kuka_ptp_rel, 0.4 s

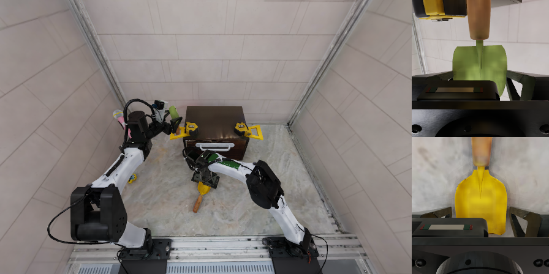R joints 52 136 111 -65 -1 72, 281 55 25, -1 0 -100, 35 94 0, 85. L joints 0 90 67 17 36 5, 482 199 334, 79 -60 -9, 61 80 3, 72. Camera -51 60 811, 64 -1 -77, -1 -100 0

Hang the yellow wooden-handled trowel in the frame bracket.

R: PTP_REL {A1 0.02, A2 -0.04, A3 0.14, A4 -0.13, A5 0.01, A6 0.06}
R: GRIP(86.6)
L: PTP_REL {A1 -0.14, A2 1.16, A3 -3.98, A4 5.22, A5 -0.13, A6 0.05}
L: GRIP(31.8)
